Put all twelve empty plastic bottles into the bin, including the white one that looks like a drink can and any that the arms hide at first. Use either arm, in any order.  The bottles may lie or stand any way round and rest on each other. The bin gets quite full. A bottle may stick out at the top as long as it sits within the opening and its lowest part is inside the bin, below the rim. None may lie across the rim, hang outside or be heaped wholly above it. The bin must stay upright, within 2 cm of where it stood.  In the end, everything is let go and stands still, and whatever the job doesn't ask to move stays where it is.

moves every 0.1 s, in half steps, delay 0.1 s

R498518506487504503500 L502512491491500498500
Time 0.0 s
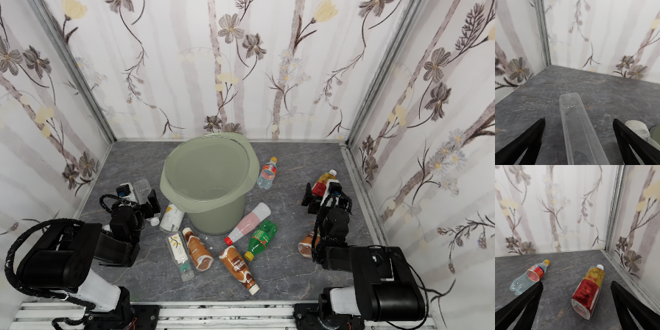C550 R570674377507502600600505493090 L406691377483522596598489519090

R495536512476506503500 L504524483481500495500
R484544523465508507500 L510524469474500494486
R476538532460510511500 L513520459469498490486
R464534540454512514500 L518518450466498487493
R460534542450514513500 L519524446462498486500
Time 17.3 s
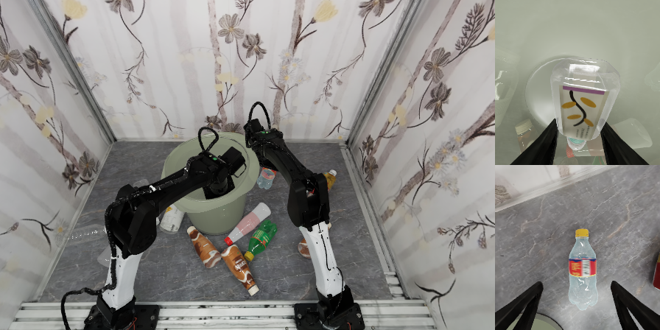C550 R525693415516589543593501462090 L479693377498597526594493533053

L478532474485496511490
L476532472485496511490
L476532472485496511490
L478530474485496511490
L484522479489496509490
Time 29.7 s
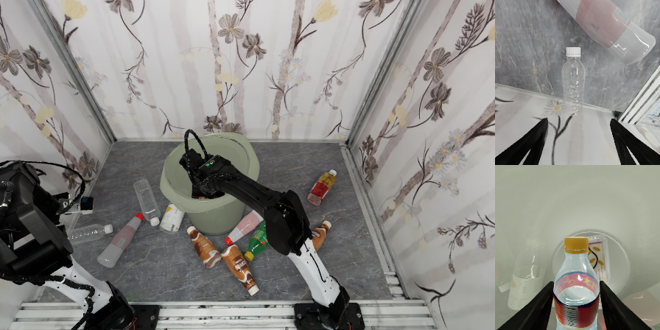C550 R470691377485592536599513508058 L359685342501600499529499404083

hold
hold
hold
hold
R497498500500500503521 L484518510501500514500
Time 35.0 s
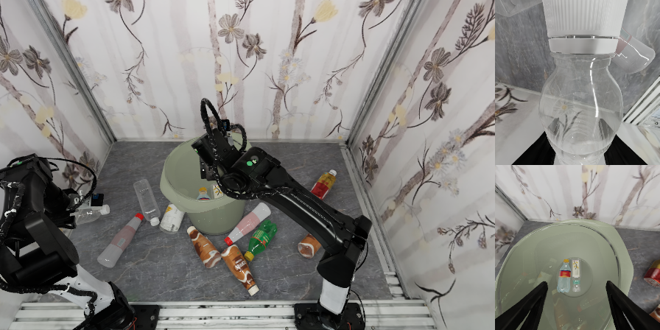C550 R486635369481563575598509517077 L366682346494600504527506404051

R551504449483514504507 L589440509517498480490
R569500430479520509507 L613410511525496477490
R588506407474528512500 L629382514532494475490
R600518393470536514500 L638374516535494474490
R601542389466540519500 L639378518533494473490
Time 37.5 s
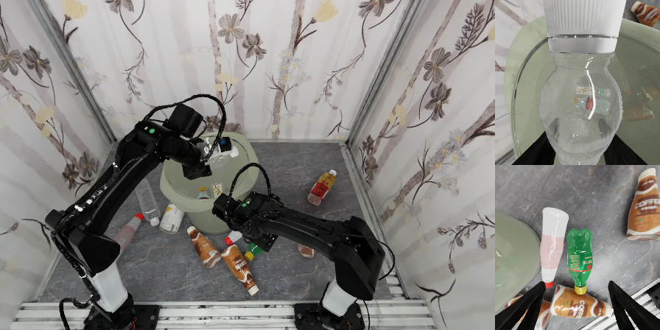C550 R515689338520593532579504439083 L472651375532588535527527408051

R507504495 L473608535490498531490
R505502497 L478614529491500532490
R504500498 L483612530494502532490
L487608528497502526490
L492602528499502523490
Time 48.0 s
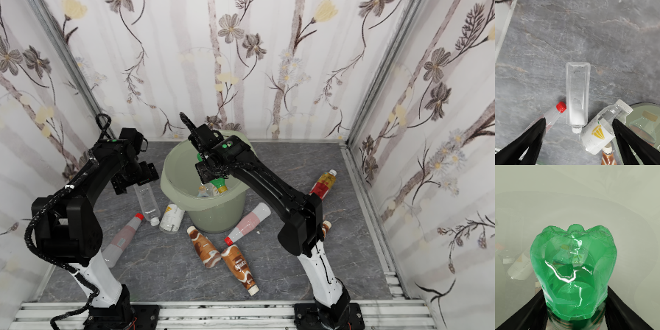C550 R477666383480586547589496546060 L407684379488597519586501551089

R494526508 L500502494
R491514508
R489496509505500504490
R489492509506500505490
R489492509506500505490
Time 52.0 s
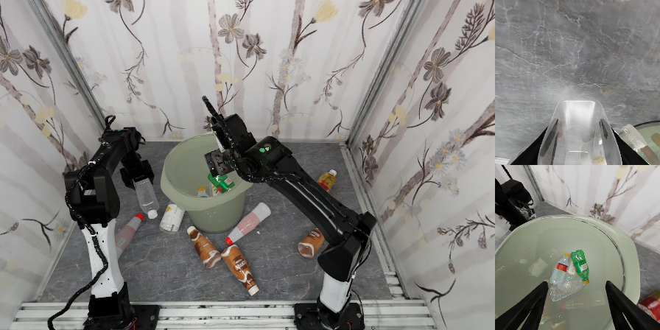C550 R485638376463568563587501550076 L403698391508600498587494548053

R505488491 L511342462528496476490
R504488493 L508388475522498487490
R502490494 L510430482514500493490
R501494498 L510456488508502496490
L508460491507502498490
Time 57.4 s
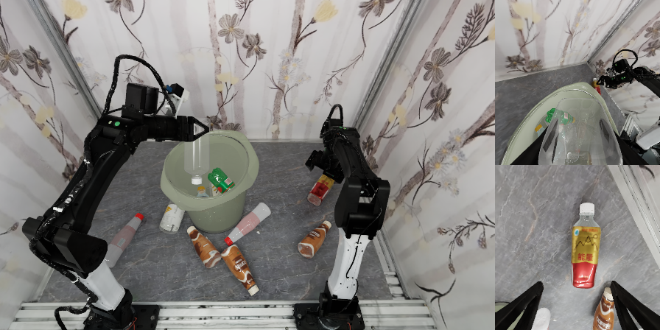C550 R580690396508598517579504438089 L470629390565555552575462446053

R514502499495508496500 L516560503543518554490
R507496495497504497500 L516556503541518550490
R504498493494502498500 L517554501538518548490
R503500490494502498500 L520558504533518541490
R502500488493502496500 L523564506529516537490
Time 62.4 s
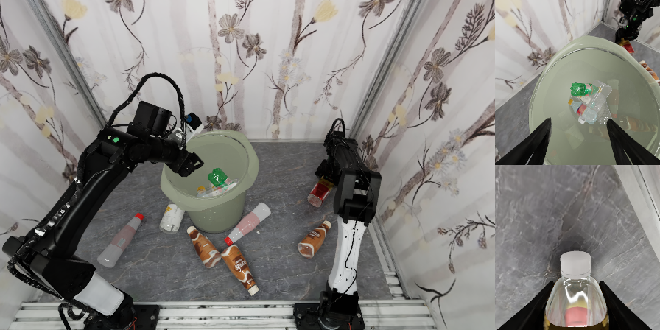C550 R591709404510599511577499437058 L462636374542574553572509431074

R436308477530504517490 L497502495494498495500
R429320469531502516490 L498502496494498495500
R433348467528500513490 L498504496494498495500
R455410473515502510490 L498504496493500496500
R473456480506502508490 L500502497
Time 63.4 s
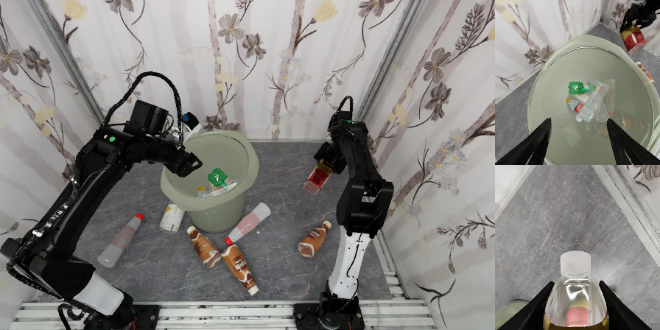C550 R580681401502596526577515438058 L462635372544574551572505431074

R494476495 L500506506
R497478497 L500506506
R497488497 L502506504
hold
R499508502
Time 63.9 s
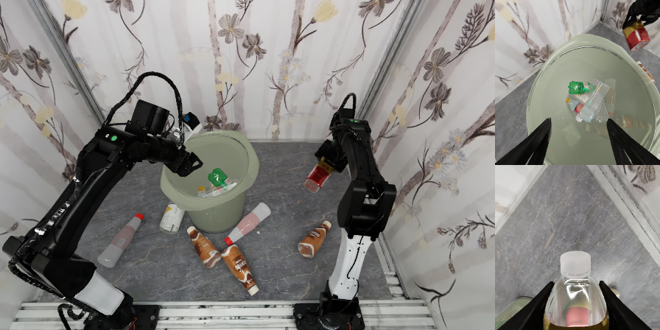C550 R580678400502596529576517438058 L462636373543575551573504431074

R499506502
R502506501
R502506501
R502506501
R502506501
R502506501
R502504501
R502504501
R500504503
R502504501
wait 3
R480486496504504508490 L486498486497498497500
R460466492509506518490 L473498470494498495500
R430432483517508527490 L450494445486496491516
R407394474524510533490 L432492422482496487516
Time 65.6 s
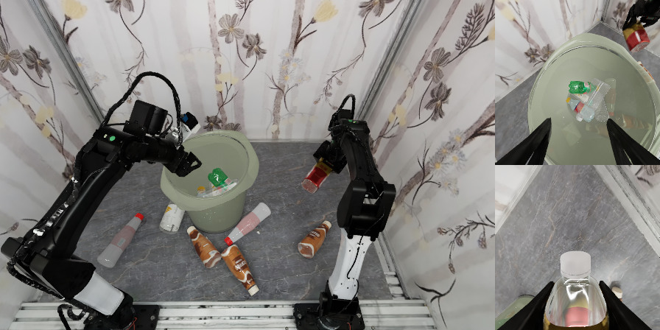C550 R576678399497596529574521436058 L459635371543575550574503433080

R391356468533512538490 L417496406479494482509
R385340466537514539490 L409508397475492479500
R385346463535514540490 L396546403470484483500
R388358466533514538490 L389578412466476485500
R384366470533512538490 L413616448469472484500
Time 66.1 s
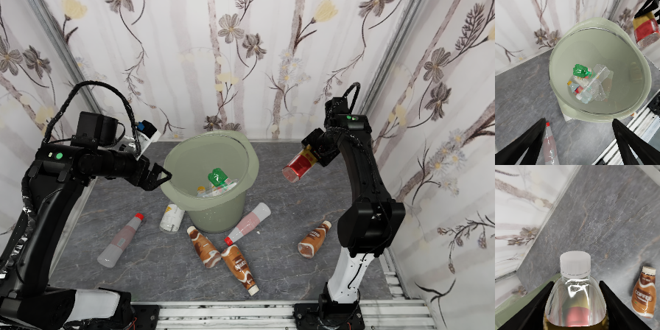C550 R551651393479585549562550440058 L433639355541577549585486450089

R382360476537512539490 L439636483473468482500
R379356485545512533490 L468652513479468485500
R380352491551514527490 L480652533483462486500
R379362498555514515490 L486640535486464488500
R382372503559516505490 L487626534490464494500
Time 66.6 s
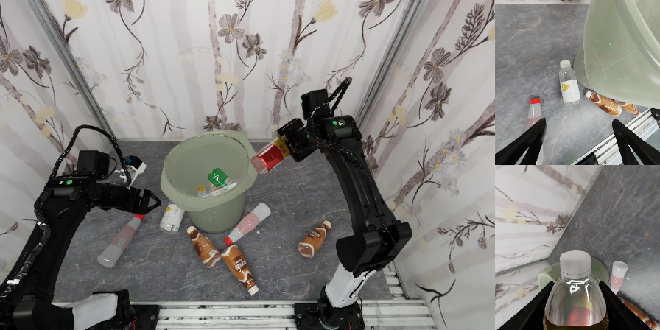C550 R526635387468571562553568450058 L427669353538583540591472471089

R382396510559516495490 L492598525491474498500
R381414515557516488490 L496582515488482498500
R389448524552514478490 L499550510493490499500
R394484533545512468490 L499530504496494499500
R409526536535512461490 L500516500
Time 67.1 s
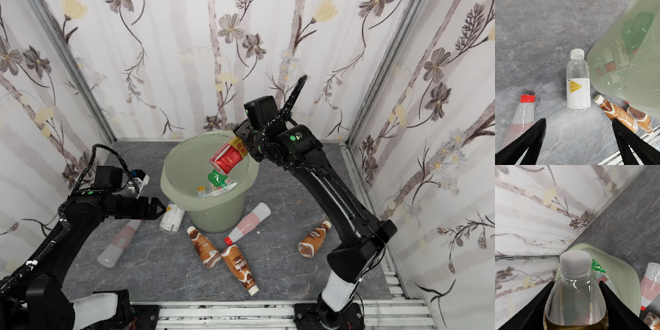C550 R497628384472557577563572469057 L425682355535585540594469483089

R422542534530510458490 L500516497
R433544530525508461490 L501518493
R437548528521508466490 L501518493
R442558529514506468490 L501514493
R441562526509504471490 L501508496
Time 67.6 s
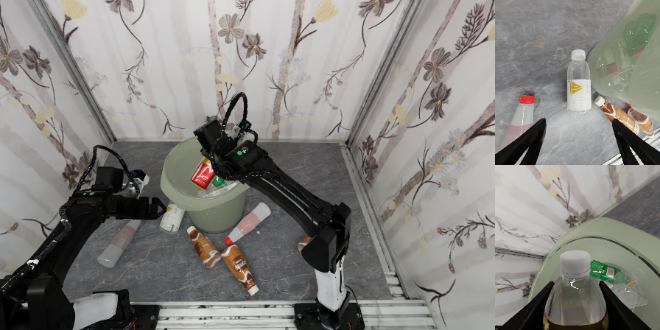C550 R480647386486559579581553474057 L425684355535585541594469484089

R449554533506504477490 L500506497
R456546536504504483490 L500504497
R475536533506506487490
R485530527506506490490
R497516516506506492490
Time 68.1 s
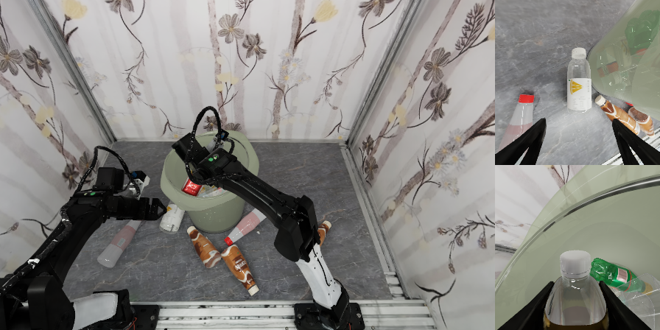C550 R471661391492563577586543474057 L425684355534585540594469484089

R501506511509504495490
R502494510510504498490
R502492510510504498490
R501478508511504499490
R502478510511504499490
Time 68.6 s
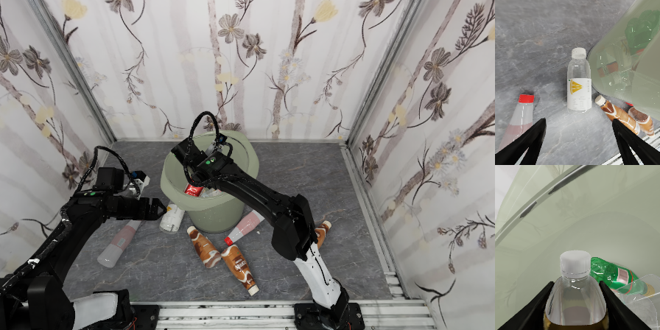C550 R470665391493564576587541473057 L425684355534585540594469484089

R502476510511504499490
R502478510511504499490
R501480508510504501490
R500482506507502501490
R500486503
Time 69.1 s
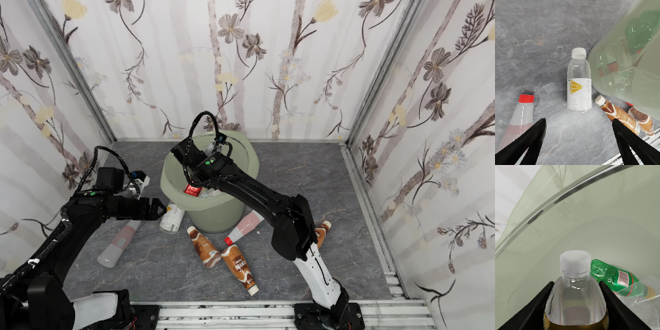C550 R471663392495561579587542473057 L425684355534585540594469484089

R499490502
R500492500
R498492499
R498494499
R498494499
R500494500
R500494500
hold
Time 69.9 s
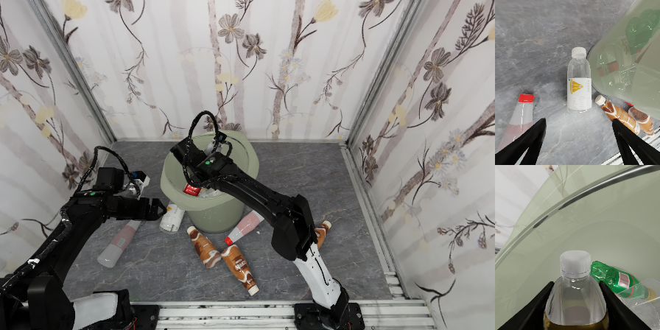C550 R471663392495560580587542474057 L425684355534585540594469485089

hold
hold
R500498500500500500521 L504516508505494509500
R500498500500500500521 L506532515511486517500
R500498500500500500519 L523556519515488520500
L534564528520492517500
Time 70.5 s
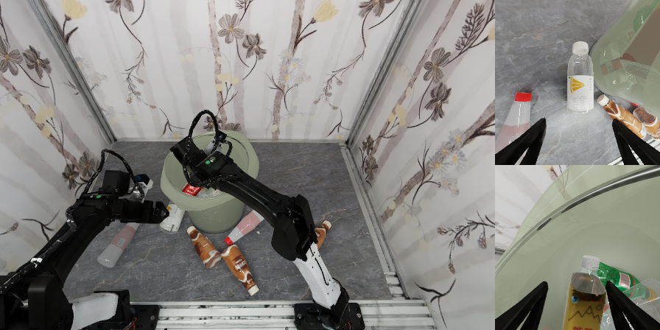C550 R470662393495560580587543474077 L428691353529588538596475486089

R501496496 L532566540521494510500
R501486493 L527570546519494505500
R501472490504494501500 L516564543514494502500
R501464490507488501500 L516554537513496500500
R511462483511476491500 L513536532511498499500
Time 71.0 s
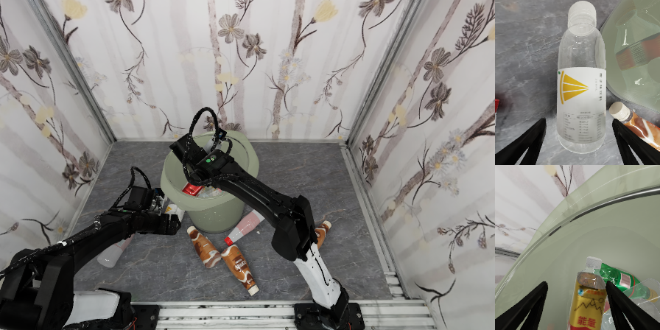C550 R470658392493558581587544476077 L433709354524589538597480487089

R517448480514466483500 L511526525510500501500
R514432480515458476500 L508510522510500501500
R507420488516456474500 L506500518508500499500
R515434479509456468500 L504494517508500499460
R525454467501456462500 L503494513507500501460
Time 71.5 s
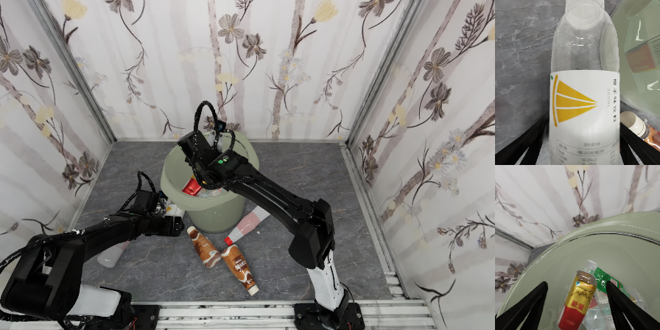C550 R474644388481553583595531502077 L434713355524589539597480486068

R544470451491456458500 L501494511506500500460
R556482437484458457500 L501494511506500500460
R564492431479460459500 L502496510506500500460
R563504428477460459500 L502496510506500500460
R560512435477466465500 L494488492499502502490
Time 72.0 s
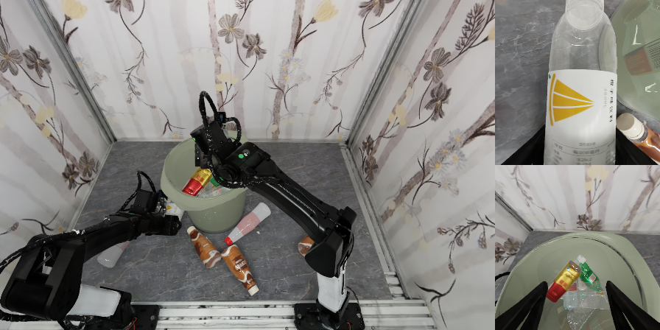C550 R484635378476561576597511522077 L434712357524588541597480486064

R553518443476470469500 L487480476493504502490
R540522458480478478500 L474456465490504502490
R531522469483484483500 L468430460490506499490
R518518481488488490500 L462402471495506496490
R512514486491492495500 L465386473500508494490
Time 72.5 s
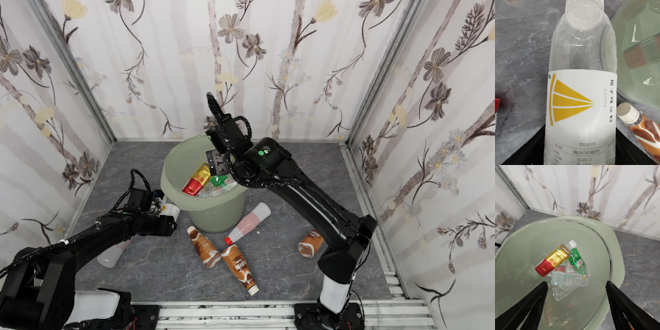C550 R490635372476568569595502532077 L428702354523589540597481487064

R505512491493494499500 L468380479504508493490
R504512493493496499500 L473380482506506490490
R504514493493498499500 L476394491509504489490
R504514495493498499500 L481408497512502492490
R504512495 L494440492508504494490
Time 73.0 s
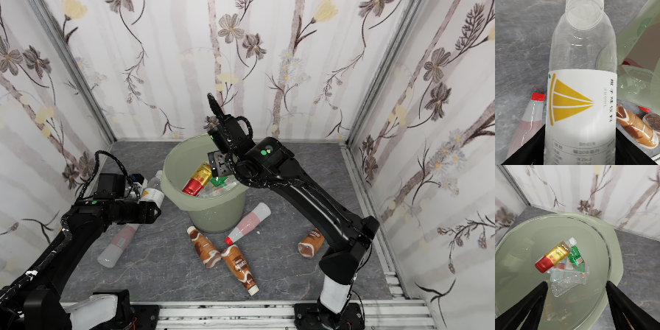C550 R491635371475570567594502533077 L421683355524584548597479488064

R503510497 L503462490504506495490
R500508497 L508476491501508496490
R500504497 L508478494501506496490
L505476497504506495490
L507476498504506495490
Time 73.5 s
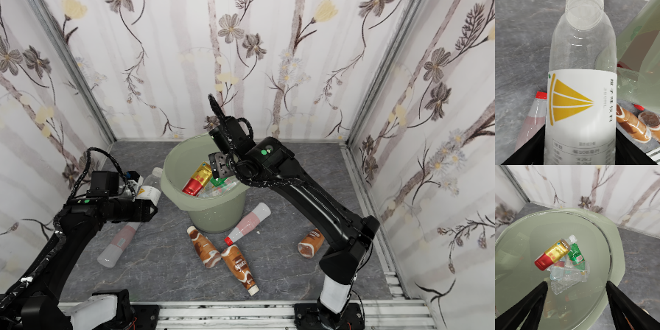C550 R491637371475571566594502534077 L421681354525584547597478488064

L504480498503504497490
L504486498
L503492497
hold
hold
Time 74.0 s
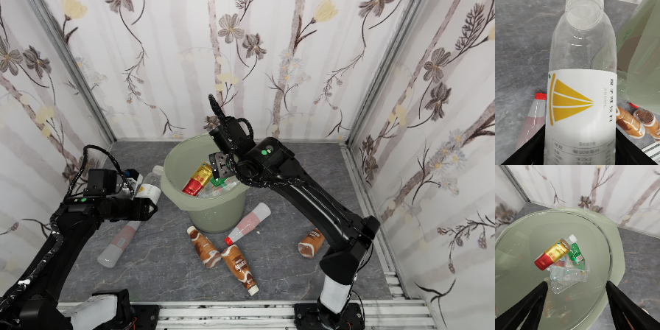C550 R491637371475571566594502534077 L422679354528583548596477485064

hold
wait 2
R508500491498488493500 L495480491497502500490
R515500482496476486500 L491464479492506501490
R529496469494458479500 L482424477492506501490
R539492460492448475500 L479404475489508501490
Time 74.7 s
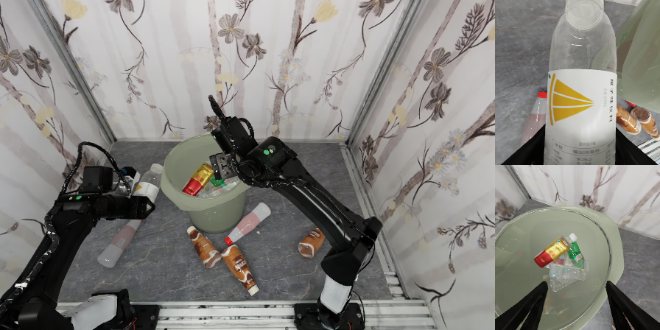C550 R493636369473573563591499541077 L420671353527583548596477485064

R549490455495434472500 L488386480489508501490
R551492449496424468500 L500382484487510500490
R554502448500416466500 L528382495492512504490
R554512451506410465500 L545384506498512506490
R548536459510408464500 L577398517502512507490
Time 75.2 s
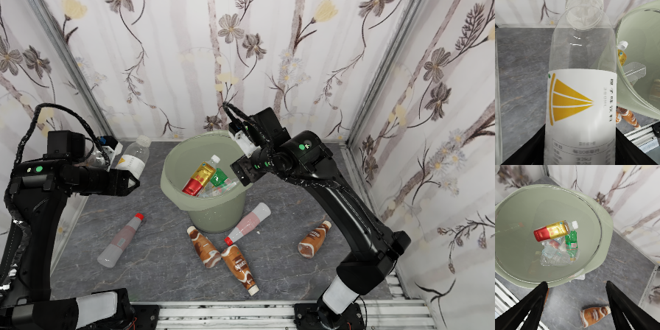C550 R508632362463578550565483574077 L422636357529579554595482475064

R541552467514408465500 L593408529508508506490
R530570473518408466500 L616436548513506506490
R524578484521406468500 L628454568522506505490
R518582491524406471500 L625498569518506510490
R514584499527408473500 L620526572515506513490
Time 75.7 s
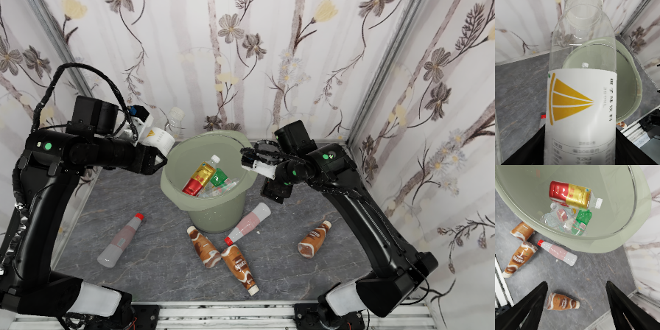C550 R518646358461584537521469593077 L447623362536575556590488458064

R509592502526408475500 L606554557505510519490
R508598506528408476500 L599574547492514525490
R501604514525410477500 L561588527476510532490
R497610519522412477500 L528588510465506536490
R490606521515420482500 L496586499461502537490
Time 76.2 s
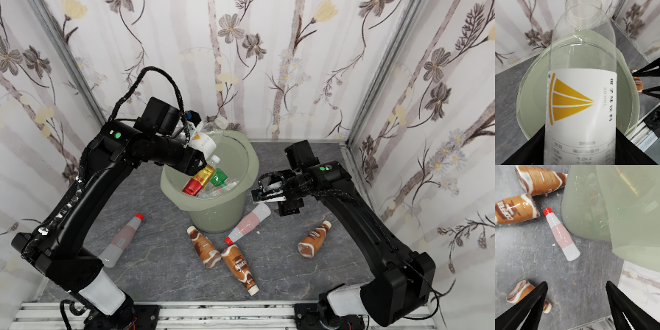C550 R523666357461588527469460586077 L467636368533583544585495447064

R488610521509430484500 L485584493459500539490
R488598514499448489500 L482592500463500537490
R491580505495462493500 L484598510466498537490
R492548501494476498500 L484588507471498531490
R493532496492486501500 L488572508478498523490
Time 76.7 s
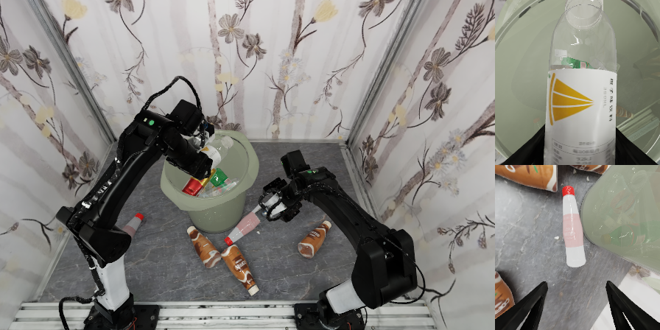C550 R522682360463591520442461571077 L466649370518595525585498447064

R492524494490490502500 L487552503486498517490
R492524491489494501500 L490538499491498514490
R493524489489496501500 L490532499495500512490
R493524489486496501500 L490532499495500512490
R495522491489496501500 L492528501497498510490
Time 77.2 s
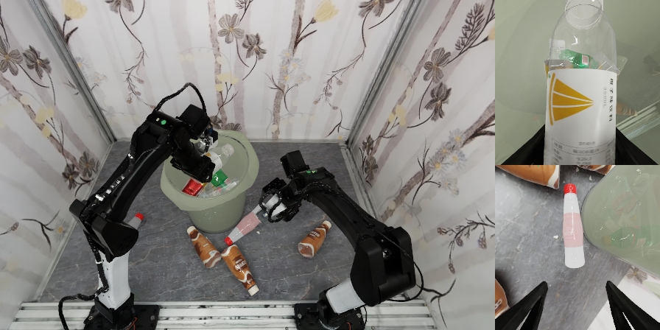C550 R522683361462591519440460570077 L466654369515597520584498447064

R495514491492498501500 L493518502498498509490
R499504492 L493516502498498509490
R501500493 L492514501499498507490
R502502494 L492514501498498506490
R501500496 L494510500
